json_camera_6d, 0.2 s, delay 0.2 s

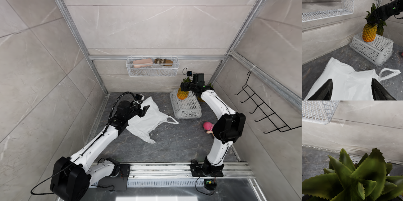R 294 -131 812, -11 -28 95, 98 -17 7, 75. L -44 29 665, 62 -38 69, 77 48 -42, 59. Camera 802, 0 -65 -76
{"right": {"position": [0.294, -0.131, 0.812], "rotation": [-0.142, -0.945, -0.295, 0.983, -0.169, 0.067], "gripper": 0.075}, "left": {"position": [-0.044, 0.029, 0.665], "rotation": [0.175, -0.791, -0.587, 0.768, 0.482, -0.421], "gripper": 0.059}}

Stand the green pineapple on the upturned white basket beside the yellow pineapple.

{"right": {"position": [0.303, -0.124, 0.751], "rotation": [-0.131, -0.931, -0.341, 0.986, -0.158, 0.054], "gripper": 0.076}, "left": {"position": [-0.044, 0.029, 0.665], "rotation": [0.174, -0.790, -0.587, 0.768, 0.482, -0.421], "gripper": 0.060}}
